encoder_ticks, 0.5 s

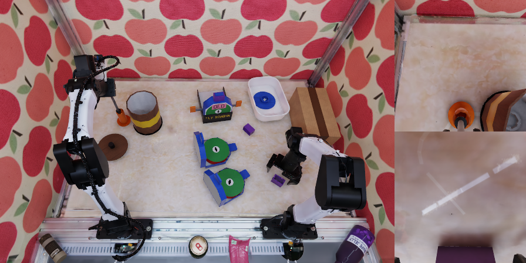R joints -5 90 46 -54 -7 30, 203 -303 26, -14 12 -98, -59 -81 -1, 88. L joints 13 105 101 -45 7 7, 491 392 240, 66 2 -75, 3 -100 0, 20. Camera -141 50 963, 51 -1 -86, 0 -100 1
1992,3069,2566,1432,1972,2392,88,2191,3244,3200,1537,2126,2130,20

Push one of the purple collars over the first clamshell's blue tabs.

1989,3072,2545,1425,1962,2393,89,2188,3245,3191,1547,2120,2131,0
